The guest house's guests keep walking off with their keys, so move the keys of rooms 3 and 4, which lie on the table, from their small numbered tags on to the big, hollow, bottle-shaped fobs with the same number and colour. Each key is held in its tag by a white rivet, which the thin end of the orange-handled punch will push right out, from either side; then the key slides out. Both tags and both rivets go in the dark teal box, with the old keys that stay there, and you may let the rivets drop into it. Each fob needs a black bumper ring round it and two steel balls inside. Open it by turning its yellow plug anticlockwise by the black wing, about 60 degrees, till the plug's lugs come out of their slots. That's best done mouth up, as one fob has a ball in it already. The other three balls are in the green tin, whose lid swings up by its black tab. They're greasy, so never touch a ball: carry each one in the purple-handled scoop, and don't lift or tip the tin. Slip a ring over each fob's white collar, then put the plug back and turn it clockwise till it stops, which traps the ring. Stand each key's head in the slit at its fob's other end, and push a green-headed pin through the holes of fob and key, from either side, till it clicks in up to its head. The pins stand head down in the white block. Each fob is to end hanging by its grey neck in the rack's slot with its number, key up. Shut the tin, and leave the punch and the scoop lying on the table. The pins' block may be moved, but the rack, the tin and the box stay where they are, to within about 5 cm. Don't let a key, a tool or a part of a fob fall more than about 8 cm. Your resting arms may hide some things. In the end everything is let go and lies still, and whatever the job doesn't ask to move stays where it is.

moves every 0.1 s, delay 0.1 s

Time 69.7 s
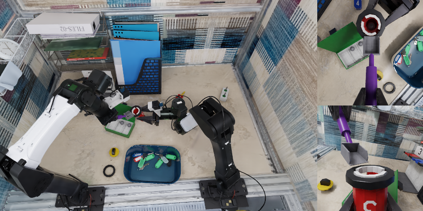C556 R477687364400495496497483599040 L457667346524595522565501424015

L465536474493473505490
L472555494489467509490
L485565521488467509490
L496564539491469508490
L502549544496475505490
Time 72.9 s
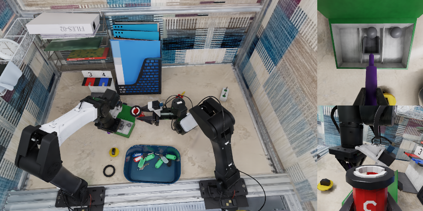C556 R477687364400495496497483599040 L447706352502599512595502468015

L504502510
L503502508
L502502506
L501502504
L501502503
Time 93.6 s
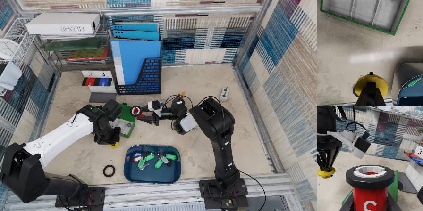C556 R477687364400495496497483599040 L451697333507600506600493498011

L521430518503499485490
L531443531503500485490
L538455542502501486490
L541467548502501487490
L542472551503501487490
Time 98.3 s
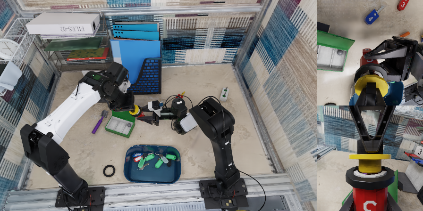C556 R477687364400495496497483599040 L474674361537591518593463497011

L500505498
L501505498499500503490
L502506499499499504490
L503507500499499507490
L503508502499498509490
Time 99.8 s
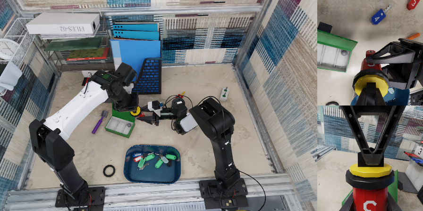C556 R477687364400495496497483599040 L475677362526595518596474499011

L501502499
L501502499
L501502499
L501502500
L501502500
L501502500
L501502499
L501501499
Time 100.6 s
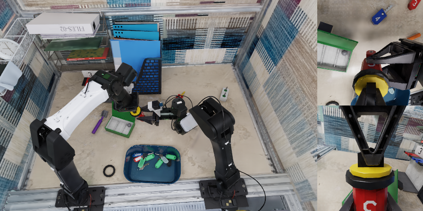C556 R477688364400496496497484599040 L475677362525595518597474500011

L501502499500503501490
L502502499501506501490
L501502500504514503490
L501502500506522504490
L500501500510534506490
L500501500513543507490
L500500500514550508490
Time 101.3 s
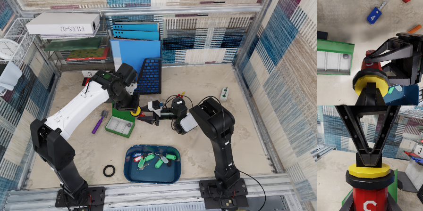C556 R477688364400496497498484599040 L475677362525595518595479478011

L500500500516553509490
L500500499515552508490
L499500499514549508490
L499500499512542507490
L499500499510537506490
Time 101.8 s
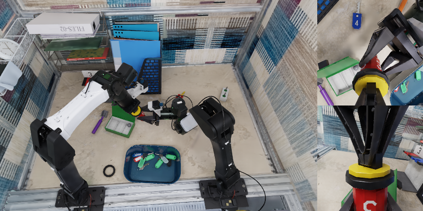C556 R477688364400496497498484599040 L476677362526595518568495427011

L499500499508530504490
L499500499506526503490
L499500499504518502490
L499500499502511501490
L499500499501507500490
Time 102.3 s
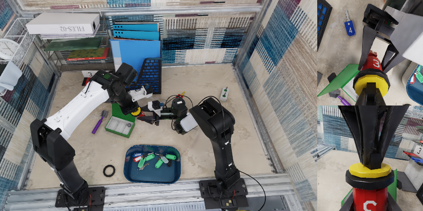C556 R477688364400496497498483599040 L476677362526595519544505410011

L499500498500506500490
L499500498500506500490
L499500498500506500490
L499500498500505500490
L499500497500505500490
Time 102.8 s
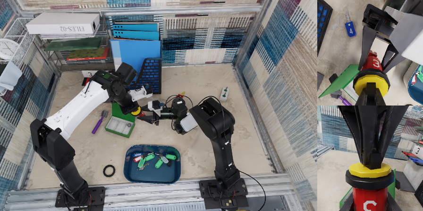C556 R477688365400495498499483598040 L476677363527594519543506410011

R500499498 L499501497499504500490
R500499498 L500500500500500500490
R500500497
R500500497
R500500497
R500500497 L500500500500500500521
R500500497 L500500500500500500521
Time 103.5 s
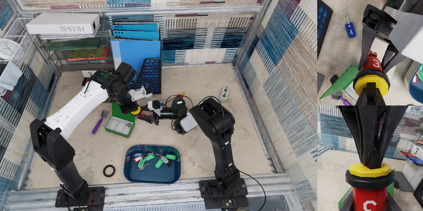C556 R477687365400495499500483598040 L476677363528594519541506409013

L500500500500499500517
R500500503 L500499503500495499500
R500500505 L500499504501495499500
R500500505501503500490 L501499504501495499500
R500500505 L498491503501495499500
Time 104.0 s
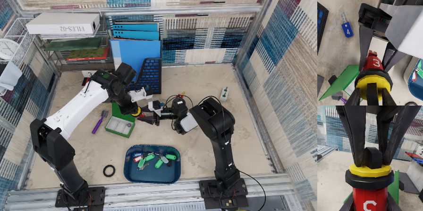C556 R477687363400495495496484599040 L475677362528595517537506407031

R500500504 L496484501501496500500
R500500504 L494477500
R500501504 L493473499
R500501504 L493481498
R500501503 L493490497
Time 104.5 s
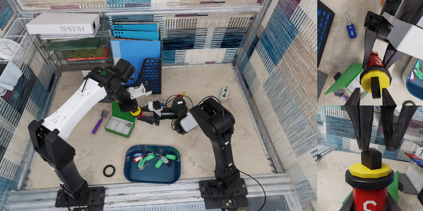C556 R477687363400495495496482598040 L475672362528594519540507409031

R500502503 L494497497
R500502502 L495497499
L496496500
L497496501
L498496501
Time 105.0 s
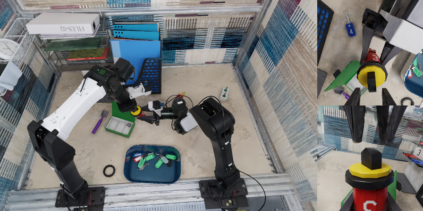C556 R477687364400495497498482598040 L474671361527595518540506409031

L499496501
L499498501
hold
hold
hold
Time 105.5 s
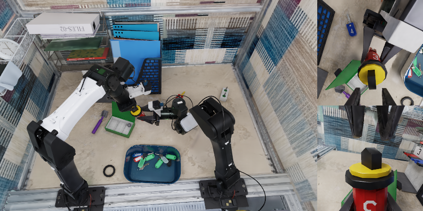C556 R477687364400495497498483598040 L474670361527595518540506409031

L495495505503496494500
L491491508505492489500
L490487524509487480500
L494480537514484473500
L509484556516485472500
L522491569516488473500
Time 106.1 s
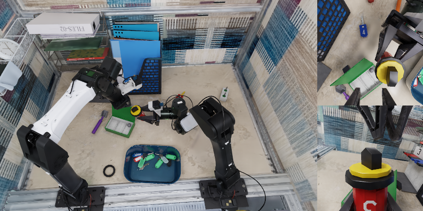C556 R477687364400495497498483598040 L468670369535589529556505417031

R488500495498500498490 L532498574515491476500
R476500490495500495490 L533507574512493479500
R456500483492501490490 L529506562510495483500
R442497477491501486490 L523497552510496485500
R433494475492502480490 L518484533510498488500
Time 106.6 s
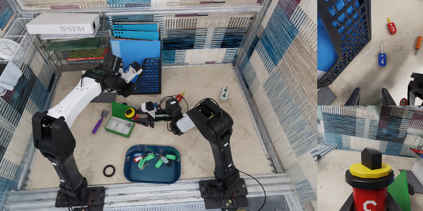C556 R468689360400501495495489599040 L474676393547577544568501426031

R431498476493503475490 L513480520509500490500
R437511475495503467490 L509482510507501493500
R444524472497502460490 L507487506505502495500
R462539470499499455490 L506489505504502496500
R477554468501496452490 L505490504504502496500
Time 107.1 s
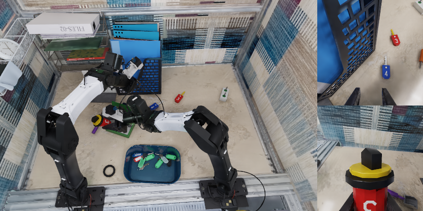C556 R438682347404529494491492599040 L477674399551571549569500428031

R498575468501493448490 L505491504504502497500
R513585466501490446490 L503494502503501498500
R523582465502486448490 L502496501
R527572463503482451490
R528563466502482459490
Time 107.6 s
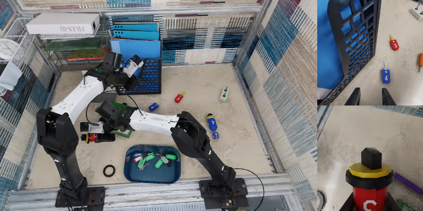C556 R431699337433574490477492597040 L478672400554567551568501427031

R528558468501483466490
R527549476499489475490
R522540484498493484490
R516528490497496491490
R510520493497497495490
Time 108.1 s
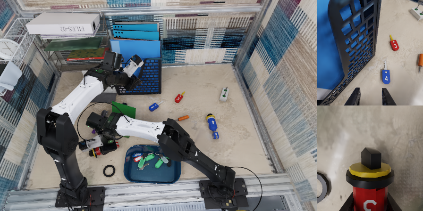C556 R436715330460591487462496592040 L478672400554567551568501427031

R507517493497498496490
R506514493497498497490
R506514493497498497490
R506514493497498497490
R506513493497498497490
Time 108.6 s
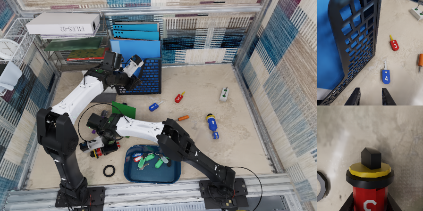C556 R437717330462591487461497592040 L478672400554567551568501427031

R505512493497498497490
R505511493497499497490
R503508494497499498490
R504508494497499498490
R504508494497499498490
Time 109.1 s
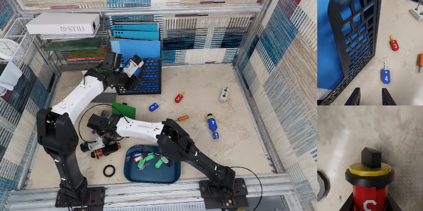C556 R437718330462592486460497592040 L478672400554567551568501427031

R504507495498499498490
R505507496498500497490
R505507497498500497490
R505506497499500497490
R505506497499500497490
R504506498499500497490
R504506498
R504505499
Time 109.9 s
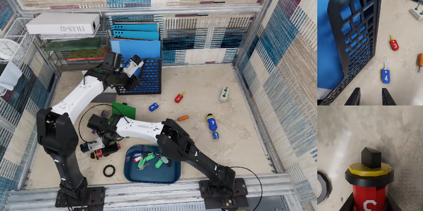C556 R437718329462591485459498591040 L478672400554567551568501427031

R503505499
R503505499
R503505499
R503505499
R503505499500500498519 L500501500500500500513
R503505499500500498519 L500501500500500500514
R503505499500500498518 L500501500500500500507
R498495502
R496494503
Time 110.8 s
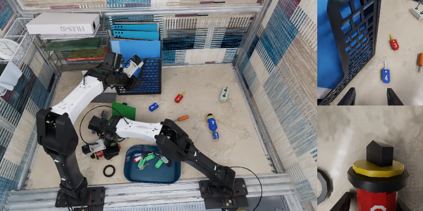C556 R439721328466592483459501591057 L478672400553568551568501427044

R496494503
R499482505
R502470508
R514452502502501505500
R523434498504501510500
R534417491506500517500
R532403489509500525500
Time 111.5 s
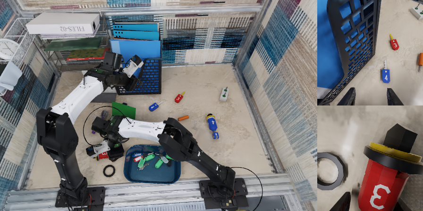C556 R448719325472594481459506591058 L478672400553568551568501427044

R531413485511499533500 L510508501501499500500
R532432481512498537500 L521516502502499499500
R531465482512497536500 L537530505504497498500
R523486485512497535500 L552539508506496496500
R506488493512498534500 L561548513507494495500
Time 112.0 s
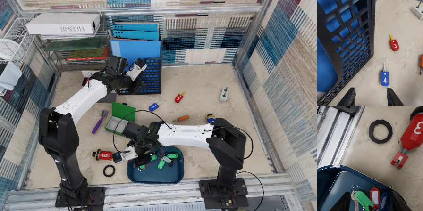C556 R476707313456588484457495590058 L483677399553567553569503428044

R494482499512498533500 L563556519507492493500
R477466507511499530500 L562560522507491492500
R470457511510499527500 L561558522508490490500
R469455512508499523500 L560551521509490489500
R475459509507499519500 L559547519509491488500
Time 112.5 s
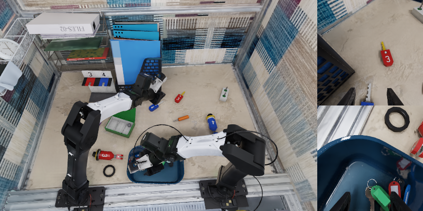C556 R483714309444581487457485589058 L508698402554560559572503431044

R479462508506500517500 L549537517508492488500
R481464508506500516500 L541524518508493488500
R483468507505500514500 L525507516507494490500
R488478505503500509500 L515498514505495493500
R493489503502500505500 L508498510503497495500
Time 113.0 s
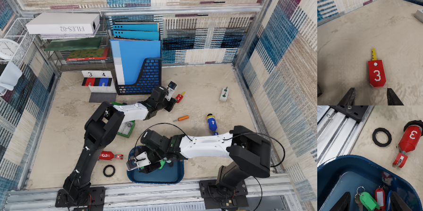C556 R478707311435575490459476588058 L522712405555552566576501435044

R496495502 L507502507502498497500
R497496502 L506507505
R498497502 L505509504
R499498501 L505510502
R499498501 L503509500
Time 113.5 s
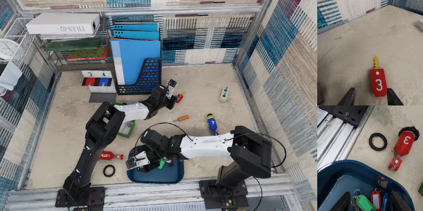C556 R477705311431572490460474588058 L523709408555547569578500437044

R499498501 L503505499
R499498501 L502500499
L501498500
hold
hold
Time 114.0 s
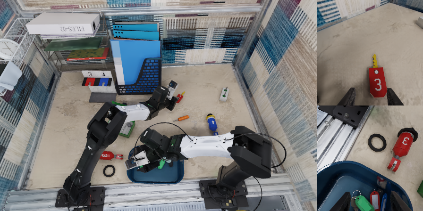C556 R476704311431572491460473588058 L524712408555547569578500438044

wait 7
L506506500500497500500
L512512500500494500500
L516519502500493500500
L517524502499494501500
L511525506499495501500
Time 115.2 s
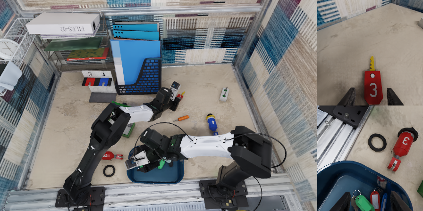C556 R477704311431572491460473588058 L528715408553546571580500440044

L505521511499496500500
L500514509499497500500
L498508506
L497504503
L497503503
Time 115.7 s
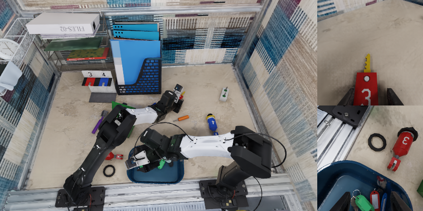C556 R477704311431572491460473588058 L531720410551547572582500442044

L496503503
L497503503
L497503503
L498503502
L498504501
L499503500
L499502500
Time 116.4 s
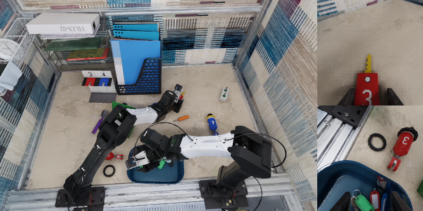C556 R477704311431572491460473588058 L531721410550547573582500443044

hold
hold
hold
R500500500500500500478 L500501500500500501460
R500500500500500500478 L500501499500500501460
R500500500500500500488 L500501499500500501471
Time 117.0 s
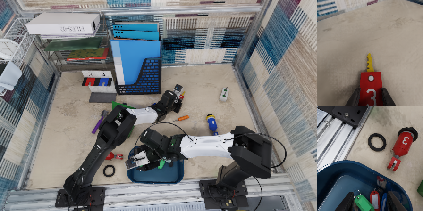C556 R477704311431572491460473588043 L531721410550547573582500443029

L499501500500500500471
L499501500500500501471
hold
L500491499
L499481500
R509494509500501498500 L490466501500502500490
R517488518501501495500 L481452502500504500490
R530478531501501492500 L469444503501508500490
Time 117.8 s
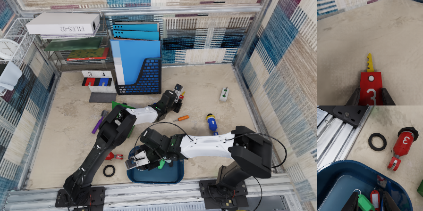C556 R477704312432573491460473588037 L530721410549549572582500443029

R541473540500501489500 L461437506503511498490
R551472541497500486500 L465441505504512497490
R558475537494498484500 L474451501504512497490
R562482534490496485500 L490465494504511497490
R564488531487495486500 L502476489503509498490
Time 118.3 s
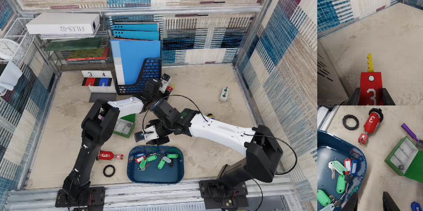C556 R488689333437577501465471589037 L515708415552550569580500440029

R564506530483495487500 L508479488503508498490
R562519529481495490500 L507477491503506497490
R558535527480495494500 L507476492504505497490
R553542527481495498500 L506475493504504497490
R547547527483496502500 L505476495504503497490
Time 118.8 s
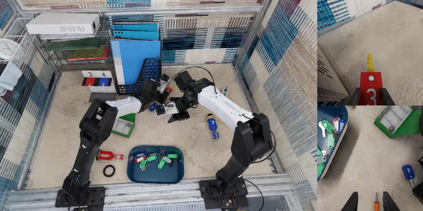C556 R513687358448585495466485593037 L514708413556551566576500435029

R544547528485497505500 L506479497503502497490
R540545528487498508500 L504487498502502498490
R538542529488499510500 L502497499
R529534521490499510500 L500502501
R522528514491500510500 L500503501
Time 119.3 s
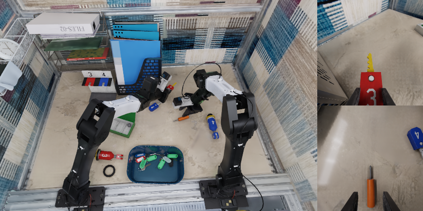C556 R532705376446583486469495595037 L515701412559547565574500433029

R509516500491499508500 L499503501
R501508492492499507500 L499503501
R497504487491499505500 L499503501
R497504486491500505500 L499503501
R498505486491500504500 L499503501
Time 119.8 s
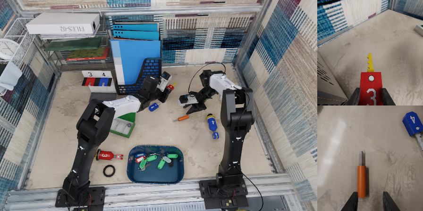C556 R537709382442580486468494595037 L516701412559547565574500433029

R498505487491501504500 L499503501
R498506488492501503500 L499504501
R498505491493501502500 L499503501
R500504493496500501500 L499503501
R500503495 L499503501
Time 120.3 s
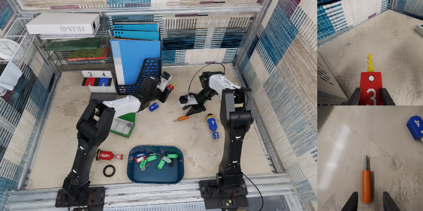C556 R536710379440578481468499595037 L516701412559547565574500433029

R501502498 L499503501
R501501499 L499503501
L499503501
L499503501
L500503500
L500503500
L500503500
L500503500
L500503500
L500503500
L499503501
L499503501
L500502500
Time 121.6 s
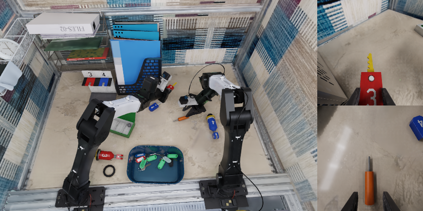C556 R536710378440577479468501595037 L516701412559547565574500433029

hold
hold
hold
R497512498
R493523497500499500500
R490529497
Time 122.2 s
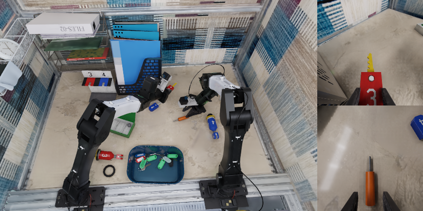C556 R536712377440577479468502595037 L515702412559548565574500433029

R488530502
R488520504
R491511505
R494503506
R495501505
